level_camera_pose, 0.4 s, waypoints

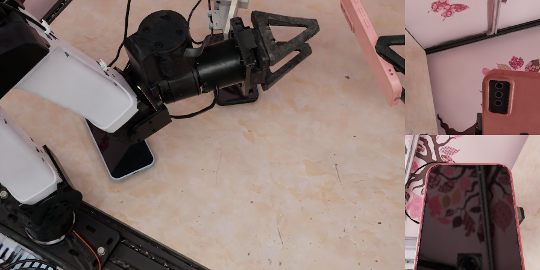R 211 448 362, -82 11 57, 31 91 27, 74. L 127 490 426, 96 -12 26, -5 -97 -25, 57. Camera 702, 0 86 51, 100 0 0
R553612341418511557531591527074 L532622357596488526495403475057

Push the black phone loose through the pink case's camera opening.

R552608340417508555530589533033 L532619357595484526491404472056
